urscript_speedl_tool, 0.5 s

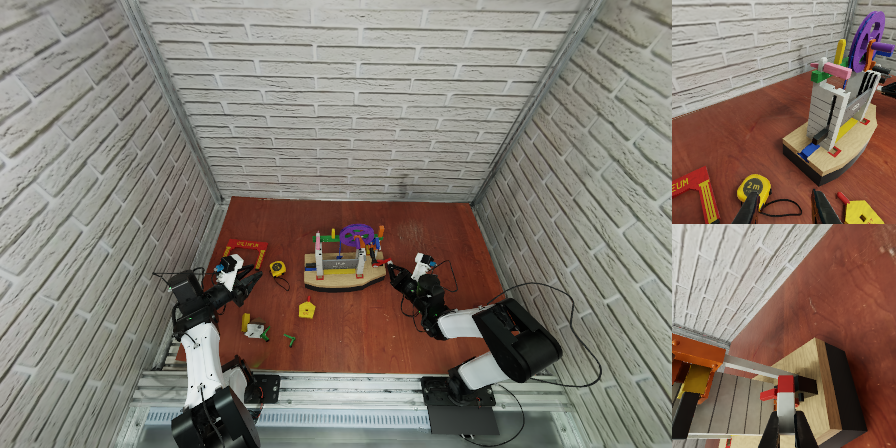R 202 808 449, -43 28 86, 60 80 4, 10. L -227 705 376, 63 22 74, 76 -1 -65, 34. Camera 915, 1 79 62, 100 -2 0

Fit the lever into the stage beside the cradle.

speedl(in_tool([0.000, 0.016, 0.002, 0.14, 0.00, 0.26]), a=5) # right
rq_move(242) # right
speedl(in_tool([0.000, 0.000, 0.000, 0.00, 0.00, 0.00]), a=5) # left
rq_move(164) # left
